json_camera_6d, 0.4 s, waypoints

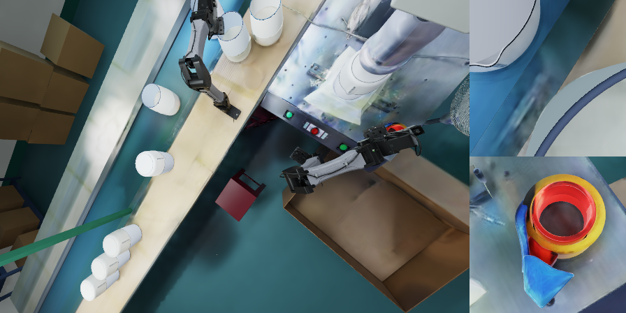R 631 -80 647, 76 -29 58, 41 91 -9, 80. L -92 -713 852, 18 -53 83, 98 4 -19, 45. Camera 968, -28 2 -96
{"right": {"position": [0.631, -0.080, 0.647], "rotation": [0.501, -0.310, -0.808, 0.414, 0.906, -0.091], "gripper": 0.080}, "left": {"position": [-0.092, -0.713, 0.852], "rotation": [-0.066, -0.850, -0.523, 0.981, 0.040, -0.189], "gripper": 0.045}}

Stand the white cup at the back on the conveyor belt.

{"right": {"position": [0.631, -0.080, 0.647], "rotation": [0.502, -0.308, -0.808, 0.413, 0.906, -0.089], "gripper": 0.081}, "left": {"position": [-0.095, -0.718, 0.862], "rotation": [-0.080, -0.858, -0.508, 0.982, 0.020, -0.188], "gripper": 0.046}}
